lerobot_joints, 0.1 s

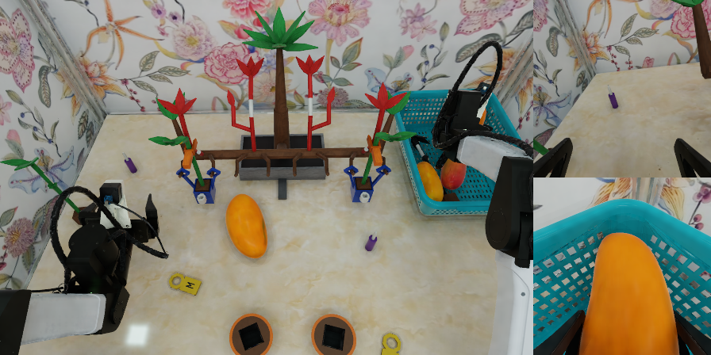R joints -6 141 106 0 27 17, 629 -446 64, 67 -53 -51, -61 -79 1, 70. L joints 2 87 13 63 -9 10, 367 342 125, 97 19 -16, 16 -97 -21, 93. Camera -2 -1 710, 59 7 -80, 4 -100 -5
{"right_j1.pos": -5.7, "right_j2.pos": 140.7, "right_j3.pos": 105.5, "right_j4.pos": -0.3, "right_j5.pos": 27.4, "right_j6.pos": 17.4, "right_grip.pos": 75, "left_j1.pos": 1.6, "left_j2.pos": 86.8, "left_j3.pos": 13.3, "left_j4.pos": 63.4, "left_j5.pos": -9.3, "left_j6.pos": 10.2, "left_grip.pos": 100}

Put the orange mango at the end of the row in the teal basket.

{"right_j1.pos": -5.6, "right_j2.pos": 141.9, "right_j3.pos": 103.7, "right_j4.pos": 1.8, "right_j5.pos": 27.7, "right_j6.pos": 17.0, "right_grip.pos": 97, "left_j1.pos": 1.6, "left_j2.pos": 86.8, "left_j3.pos": 13.3, "left_j4.pos": 63.4, "left_j5.pos": -9.3, "left_j6.pos": 10.2, "left_grip.pos": 100}
